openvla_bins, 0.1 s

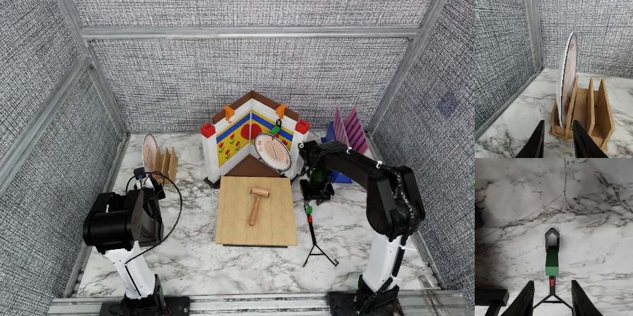R 265 158 921, 1 72 69, 100 -2 1, 40. L -328 74 934, -34 -62 71, 94 -26 22, 30. Camera 873, 0 -65 -76

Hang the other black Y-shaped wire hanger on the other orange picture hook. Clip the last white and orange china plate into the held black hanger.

128 132 132 129 128 128 109 126 125 132 126 128 128 80
